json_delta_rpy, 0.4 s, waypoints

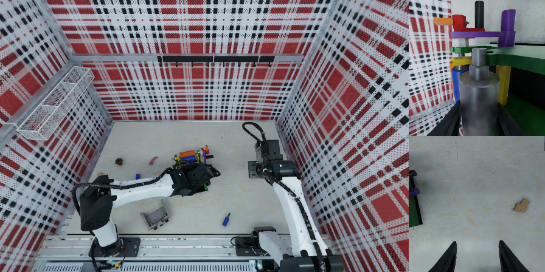R 256 -298 202, 50 1 -87, 1 -100 0, 50. L 299 -9 144, 80 4 -59, -59 -13 -80, 40. Camera -124 -71 879, 65 0 -76, 0 -100 0

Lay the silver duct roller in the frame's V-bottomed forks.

{"right": {"position": {"x": -0.2, "y": 0.0, "z": -0.1}, "grip": 0.55}, "left": {"position": {"x": -1.0, "y": 1.3, "z": -22.2}, "rotation": {"roll": 0.7, "pitch": 1.7, "yaw": -0.7}, "grip": 0.00}}
